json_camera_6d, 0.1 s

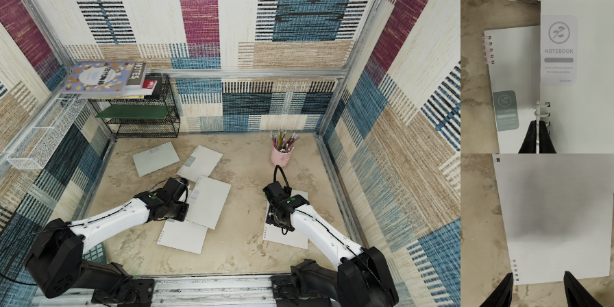R 190 258 851, 11 40 91, 95 23 -22, 55. L -195 227 880, 14 30 94, 95 24 -22, 5. Camera 905, 0 -63 -78
{"right": {"position": [0.190, 0.258, 0.851], "rotation": [0.299, -0.886, 0.354, 0.948, 0.233, -0.218], "gripper": 0.055}, "left": {"position": [-0.195, 0.227, 0.880], "rotation": [0.288, -0.925, 0.246, 0.947, 0.237, -0.216], "gripper": 0.005}}

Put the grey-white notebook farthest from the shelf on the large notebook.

{"right": {"position": [0.190, 0.258, 0.851], "rotation": [0.299, -0.886, 0.354, 0.948, 0.233, -0.218], "gripper": 0.055}, "left": {"position": [-0.214, 0.248, 0.873], "rotation": [0.257, -0.935, 0.242, 0.961, 0.221, -0.166], "gripper": 0.000}}
